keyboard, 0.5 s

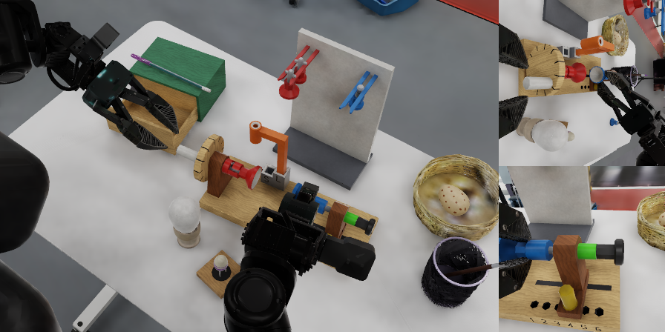R 101 867 552, 24 67 70, -31 74 -60, 19. L -147 830 663, 75 53 -40, -47 -1 -88, 35. Camera 967, 0 81 59, 100 0 0

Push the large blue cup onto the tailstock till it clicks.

R> d11 s5 x13
